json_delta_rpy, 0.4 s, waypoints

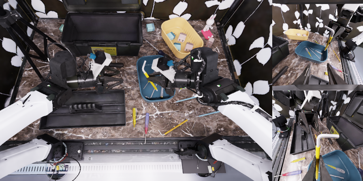R 247 -71 213, 26 87 -42, 97 -25 7, 9. L 258 50 200, 26 -92 -29, -92 -32 20, 42. Camera 0 0 700, 38 -3 -93, -1 -100 3

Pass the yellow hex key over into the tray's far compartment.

{"right": {"position": {"x": 6.3, "y": 39.5, "z": 43.1}, "rotation": {"roll": 22.0, "pitch": -2.6, "yaw": 11.5}, "grip": 0.00}, "left": {"position": {"x": -3.8, "y": -17.6, "z": 10.7}, "rotation": {"roll": -11.2, "pitch": -14.1, "yaw": -13.2}, "grip": 0.44}}
